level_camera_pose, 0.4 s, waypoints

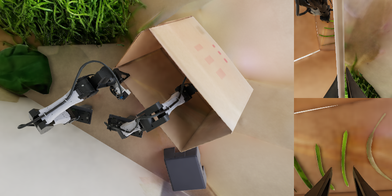R 120 1238 3, 53 73 43, 56 8 -82, 46. L -291 1026 2, 58 80 17, -63 57 -52, 8. Camera 1367, -18 98 -11, 98 18 0
R530810251553573543556508418046 L427757250558580517437557448008

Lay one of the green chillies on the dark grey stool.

R533817253552574542556507417046 L427757251557580518437556447000
